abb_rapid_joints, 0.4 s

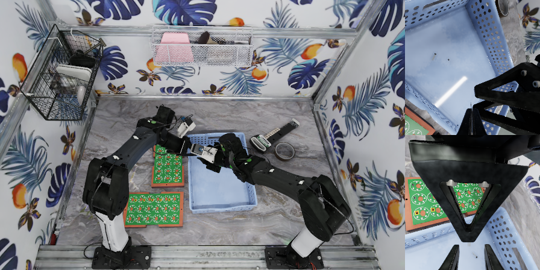R joints 39 97 60 2 -13 -35, 346 28 146, 46 68 -57, 89 -30 35, 29. L joints -19 108 86 -49 44 -2, 351 58 151, -3 -73 -68, -41 -61 68, 2. Camera -110 43 981, 55 -2 -84, 0 -100 2
T_ROB_R: MoveAbsJ [39.1,97.1,60.2,1.6,-13.3,-35.4], vmax, fine, tool0;
T_ROB_R: g_MoveTo 29.1;
T_ROB_L: MoveAbsJ [-19.3,107.7,85.5,-48.8,44.4,-2.1], vmax, fine, tool0;
T_ROB_L: g_MoveTo 2.1;

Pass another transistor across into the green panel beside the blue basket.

T_ROB_R: MoveAbsJ [37.9,94.1,58.4,-1.1,-14.6,-36.4], vmax, fine, tool0;
T_ROB_R: g_MoveTo 30.5;
T_ROB_L: MoveAbsJ [-18.4,106.2,87.6,-56.7,37.7,-16.8], vmax, fine, tool0;
T_ROB_L: g_MoveTo 0.0;
